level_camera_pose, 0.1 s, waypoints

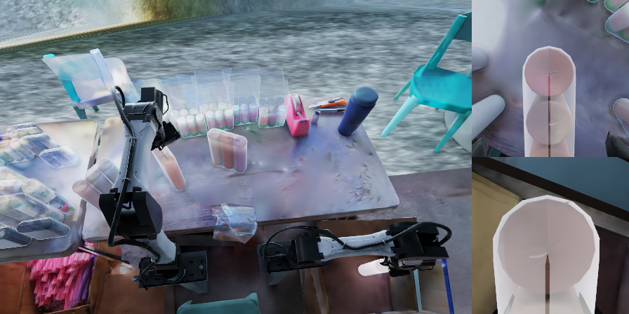R 626 1190 183, 27 96 4, 15 0 -99, 48. L -277 711 482, -20 95 26, 80 1 60, 92. Camera 941, -2 85 52, 100 3 0
R656797296527596504515500401048 L431678370480595526580501560092

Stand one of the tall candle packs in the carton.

R651803296522598503514500401061
